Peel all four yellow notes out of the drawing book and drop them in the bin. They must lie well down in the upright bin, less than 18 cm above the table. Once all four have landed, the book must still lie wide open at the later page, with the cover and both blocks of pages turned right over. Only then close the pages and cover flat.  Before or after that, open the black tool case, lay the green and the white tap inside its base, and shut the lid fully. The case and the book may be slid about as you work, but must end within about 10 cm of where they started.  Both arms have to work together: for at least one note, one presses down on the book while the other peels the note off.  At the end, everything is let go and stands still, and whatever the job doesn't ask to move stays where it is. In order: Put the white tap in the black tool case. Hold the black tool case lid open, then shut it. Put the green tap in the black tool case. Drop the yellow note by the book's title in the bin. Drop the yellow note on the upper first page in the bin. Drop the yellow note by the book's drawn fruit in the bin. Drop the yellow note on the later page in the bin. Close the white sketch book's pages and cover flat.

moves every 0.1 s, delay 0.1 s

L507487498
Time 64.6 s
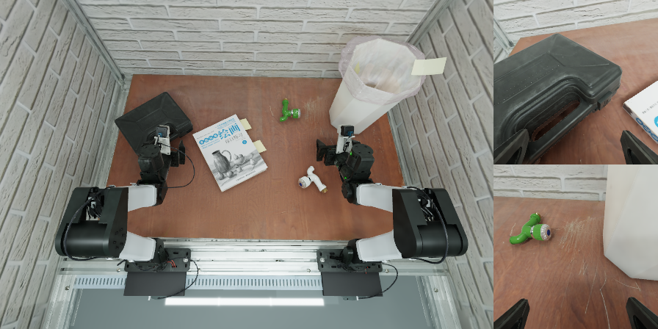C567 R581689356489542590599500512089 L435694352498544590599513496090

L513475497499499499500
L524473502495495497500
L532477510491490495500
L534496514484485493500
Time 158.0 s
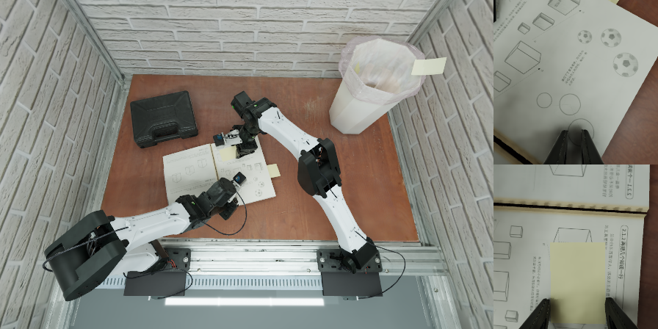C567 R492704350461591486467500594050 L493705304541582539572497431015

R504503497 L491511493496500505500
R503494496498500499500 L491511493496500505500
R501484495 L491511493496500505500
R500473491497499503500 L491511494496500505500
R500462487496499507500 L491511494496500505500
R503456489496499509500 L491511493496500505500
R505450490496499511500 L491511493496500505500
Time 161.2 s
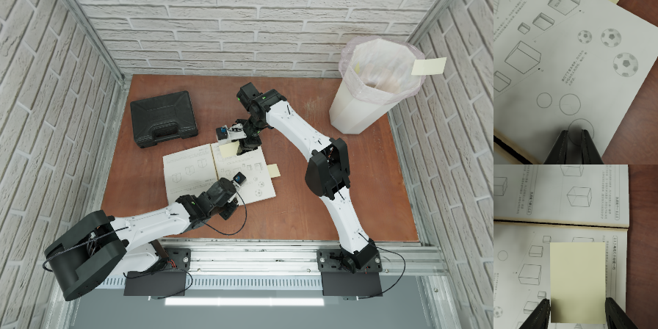C567 R494691347453587483467500594050 L493705304541582539572497431015

L491511493496500505500
L491511493496500505500
R510490506501505500500 L491501493496500505500
R520480511502510501500 L491492493496499505500
R529470515503514502500 L490483491497498504500
R532454520506517505500 L490474490498497503500
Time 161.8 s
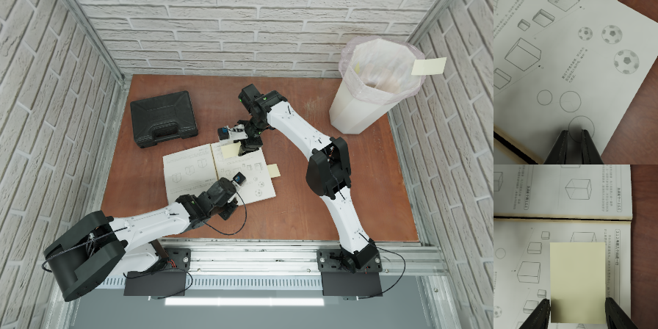C567 R498694348454587483473505596050 L491705302538585536573497431015

R530441523509518507500 L492467490501495500500
R527440522510518507500 L496461492504493497500
R526446520509518506500 L495461491505491496500
R527453518507519505500 L493464490505490496500
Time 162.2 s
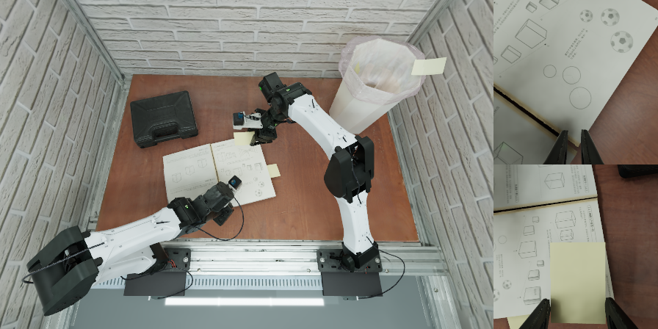C567 R508680355448586497491498600050 L488699297535586537575498434015

R528456518506519505500 L492465490505488496500
R529455518506519505500 L491464490506487496500
R530452519507520505500 L491463491506487495506
R530451518507520505500 L490463491506486495506
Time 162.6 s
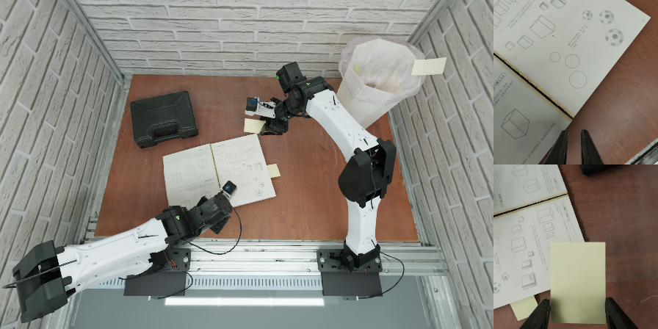C567 R518672361447584510510495599050 L485693290532585542580499440017

R530451517507520505500 L489463491506486495505
R531451516507520505500 L488464490506486495500
R531452516507520505500 L487464490506485495500
R532451517508520505500 L486464491506485495500
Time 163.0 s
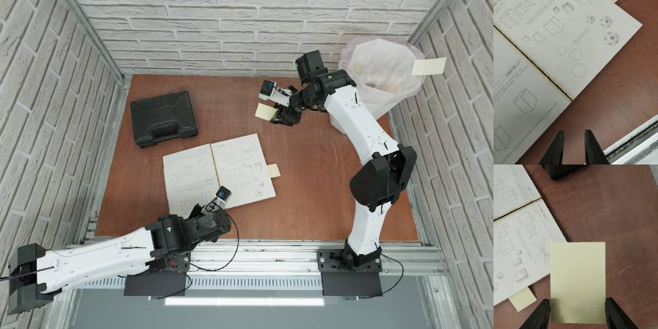C567 R528662367447582523530493595050 L482686285530583547585500447022

R532449517508520505500 L485464491506485495505
R532447518509520505500 L484464491506484495505
R533444518510521505500 L483464490506484495505
R534443516510521505500 L482464490506484494500
